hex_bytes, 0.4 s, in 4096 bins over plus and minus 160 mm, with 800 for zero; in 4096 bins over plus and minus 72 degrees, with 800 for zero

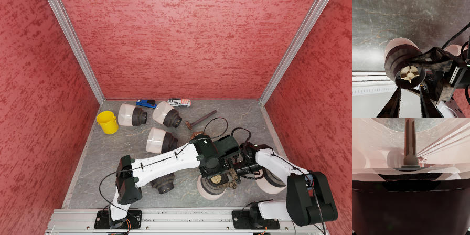R 181 735 255, -93 31 -21, 24 5 -97, 74. L 165 683 262, 30 95 10, 92 -31 23, 32. Camera 882, 1 78 62, 100 -1 0

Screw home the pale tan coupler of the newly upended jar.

8008008008037FC7F961D7A28208488007EE82EAAF
